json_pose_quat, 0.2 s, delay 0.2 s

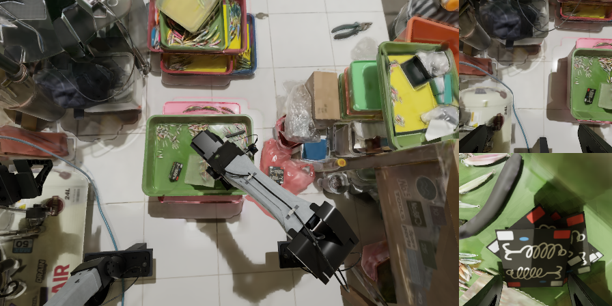R 280 -41 24, -1 0 -100, -84 -55 1, 69. L 280 354 314, 50 1 -87, 1 -100 -1, 92. Camera 217 -33 726, 17 -4 -98, -5 -100 3
{"right": {"position": [0.280, -0.041, 0.024], "rotation": [0.004, 0.879, -0.477, -0.003], "gripper": 0.069}, "left": {"position": [0.280, 0.354, 0.314], "rotation": [0.005, -0.966, -0.005, -0.258], "gripper": 0.092}}

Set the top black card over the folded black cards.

{"right": {"position": [0.280, -0.042, 0.020], "rotation": [0.006, 0.879, -0.476, -0.003], "gripper": 0.068}}
